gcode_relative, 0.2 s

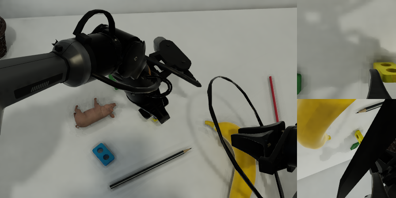R 214 -137 118, 44 72 -53, -60 68 42, 21. L 321 17 53, 13 -21 -97, -84 -54 0, 38. Camera -2 5 587, 54 3 -84, 0 -100 -4

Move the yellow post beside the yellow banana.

T1 G91 G1 X0.0 Y0.0 Z0.0 A0.0 B0.0 C0.0 S22.1
T2 G91 G1 X0.1 Y0.7 Z-7.0 A0.0 B0.0 C0.0 S39.2
